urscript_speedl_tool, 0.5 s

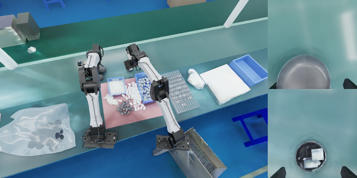R 1 874 692, -21 87 44, 90 0 43, 78. L -299 908 672, -39 90 20, -8 -25 97, 83. Camera 940, 2 88 48, 100 -2 0

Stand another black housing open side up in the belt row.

speedl(in_tool([0.000, 0.000, 0.000, 0.00, 0.01, 0.00]), a=5) # right
rq_move(46) # right
speedl(in_tool([-0.002, 0.000, 0.000, 0.00, 0.00, 0.00]), a=5) # left
rq_move(31) # left
